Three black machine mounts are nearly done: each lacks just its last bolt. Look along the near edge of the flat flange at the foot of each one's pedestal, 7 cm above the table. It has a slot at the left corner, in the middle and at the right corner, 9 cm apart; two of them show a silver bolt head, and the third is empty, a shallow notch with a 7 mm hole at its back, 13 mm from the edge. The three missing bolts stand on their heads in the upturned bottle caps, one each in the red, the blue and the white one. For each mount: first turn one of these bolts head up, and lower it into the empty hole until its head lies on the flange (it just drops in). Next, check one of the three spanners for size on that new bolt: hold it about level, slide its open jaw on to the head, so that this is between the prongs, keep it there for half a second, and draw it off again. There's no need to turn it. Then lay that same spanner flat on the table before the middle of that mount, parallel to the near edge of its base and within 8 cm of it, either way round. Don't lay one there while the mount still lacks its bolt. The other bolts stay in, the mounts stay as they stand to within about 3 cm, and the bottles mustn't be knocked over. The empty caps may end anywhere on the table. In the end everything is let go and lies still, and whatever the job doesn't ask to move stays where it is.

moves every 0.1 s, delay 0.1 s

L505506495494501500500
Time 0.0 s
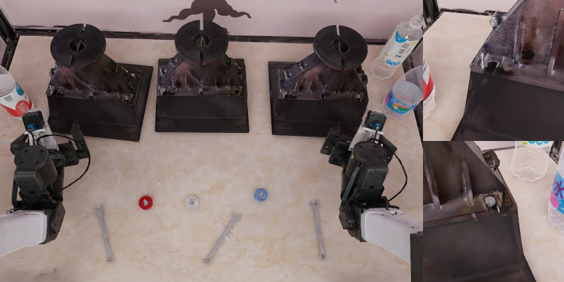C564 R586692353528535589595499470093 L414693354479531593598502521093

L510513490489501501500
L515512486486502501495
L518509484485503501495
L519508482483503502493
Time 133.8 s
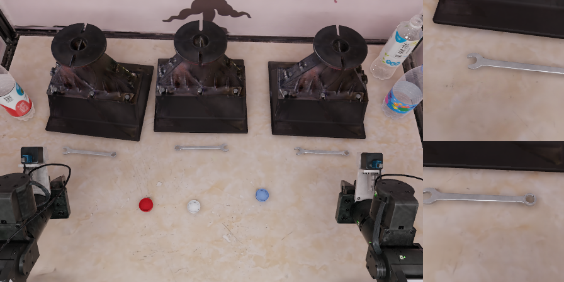C564 R577693321501564576600499500026 L421693322496565576600502503026

L506497504503503498500
L503496504503501499500
L501497503
L499498502
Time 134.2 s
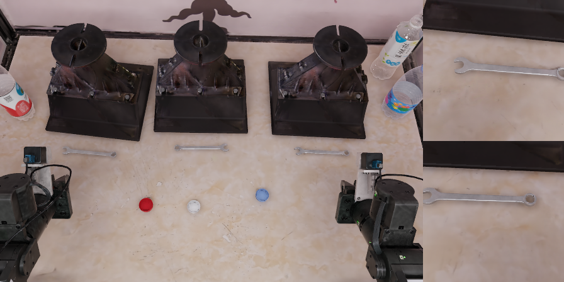C564 R577693321501564576600499500026 L423692323500564577600500500026

hold
hold
hold
hold
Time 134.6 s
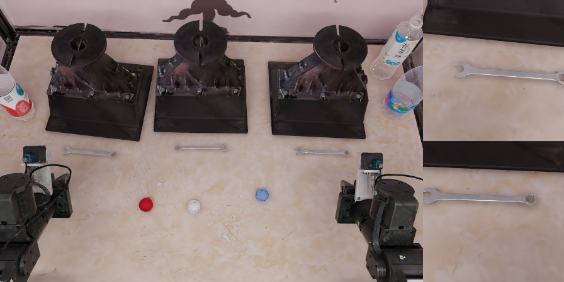C564 R577693321501564576600499500026 L423692323500563578600500500026

hold
hold
hold
hold
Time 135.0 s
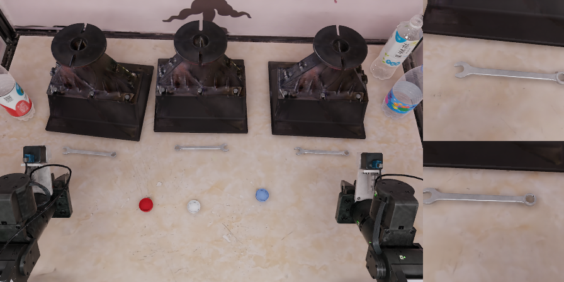C564 R577693321501564576600499500026 L423692323500563578600500500026

hold
hold
hold
hold
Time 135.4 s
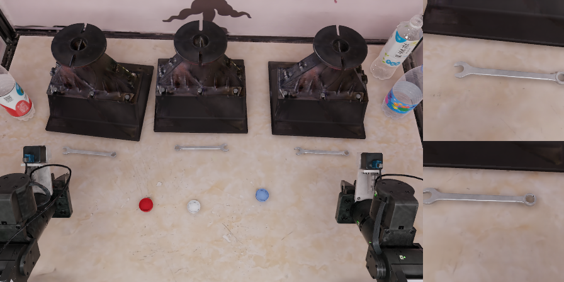C564 R577693321501564576600499500026 L423692323500563578600500500026

hold
hold
hold
hold
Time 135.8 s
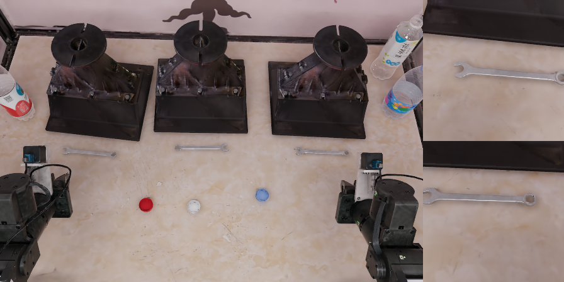C564 R577693321501564576600499500026 L423692323500563578600500500026

done
